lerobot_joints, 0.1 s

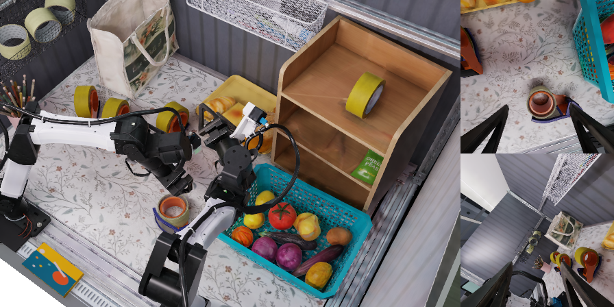R joints 7 78 48 45 -50 70, 366 -127 350, 52 83 19, 53 -14 -84, 71. L joints -60 118 112 -66 -13 -41, 270 -78 150, 36 -14 -92, -29 -96 3, 89. Camera -249 -593 1248, 49 33 -81, 55 -83 -1
{"right_j1.pos": 7.4, "right_j2.pos": 78.1, "right_j3.pos": 48.1, "right_j4.pos": 45.3, "right_j5.pos": -49.7, "right_j6.pos": 70.0, "right_grip.pos": 79, "left_j1.pos": -59.7, "left_j2.pos": 117.7, "left_j3.pos": 111.8, "left_j4.pos": -66.2, "left_j5.pos": -12.7, "left_j6.pos": -40.7, "left_grip.pos": 99}

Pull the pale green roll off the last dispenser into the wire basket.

{"right_j1.pos": 7.4, "right_j2.pos": 78.1, "right_j3.pos": 48.1, "right_j4.pos": 45.3, "right_j5.pos": -49.7, "right_j6.pos": 70.0, "right_grip.pos": 80, "left_j1.pos": -60.1, "left_j2.pos": 121.8, "left_j3.pos": 114.4, "left_j4.pos": -71.7, "left_j5.pos": -9.7, "left_j6.pos": -42.8, "left_grip.pos": 100}
